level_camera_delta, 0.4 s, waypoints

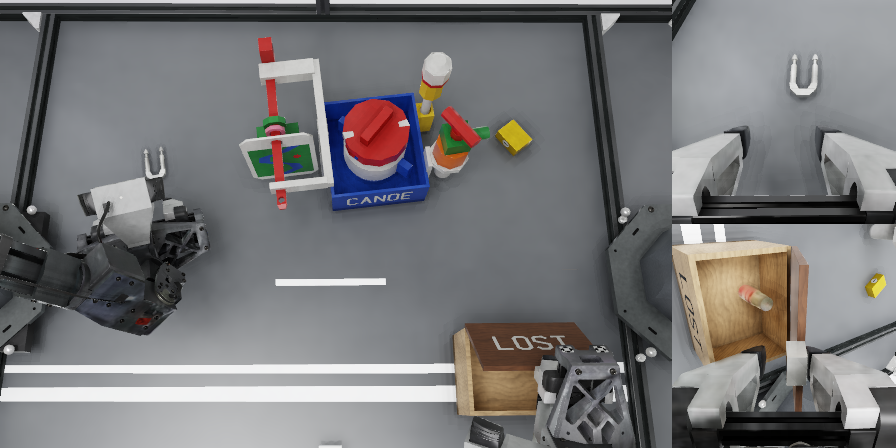R 213 659 29, 1 82 57, -1 -57 82, 30. L -264 778 255, -29 62 73, 95 13 27, 50. Camera 821, -1 96 29, 100 1 0

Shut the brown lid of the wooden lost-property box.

R497539466539500501499 L511501512521512492501
